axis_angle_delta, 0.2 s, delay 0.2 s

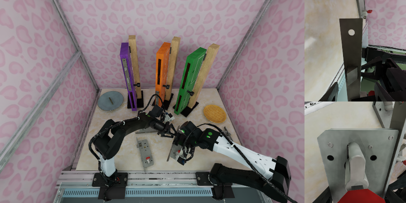R 155 -99 131, 16 39 -91, 36 83 42, 68. L 213 -77 148, -37 -83 -42, -16 -39 91, 50. Camera -111 59 883, 63 0 -78, -1 -100 0

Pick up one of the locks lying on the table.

right position: 0.0 0.0 0.0; gripper: 2.7
left position: -0.1 -1.1 -0.9; rotation: 0.30 -0.49 0.82 1.5; gripper: 4.9
